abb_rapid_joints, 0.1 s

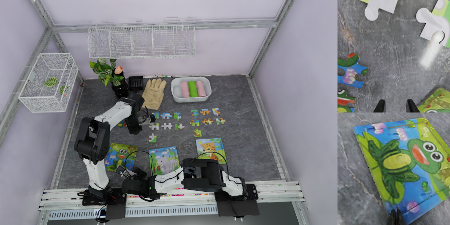R joints 88 127 71 10 34 14, 107 204 18, 57 56 -60, 79 -57 22, 0. L joints -22 109 78 -59 1 50, 321 178 50, -2 0 -100, -95 -32 2, 23. Camera -144 12 970, 53 -1 -85, -3 -100 0
T_ROB_R: MoveAbsJ [88.3,126.7,70.5,10.1,33.8,14.2], vmax, fine, tool0;
T_ROB_R: g_MoveTo 0.0;
T_ROB_L: MoveAbsJ [-22.0,109.1,77.5,-58.8,0.8,49.8], vmax, fine, tool0;
T_ROB_L: g_MoveTo 22.8;

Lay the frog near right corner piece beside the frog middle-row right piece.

T_ROB_R: MoveAbsJ [88.3,126.6,70.7,8.9,33.5,14.3], vmax, fine, tool0;
T_ROB_L: MoveAbsJ [-22.6,100.5,66.3,-53.6,1.4,33.6], vmax, fine, tool0;
T_ROB_L: g_MoveTo 23.1;
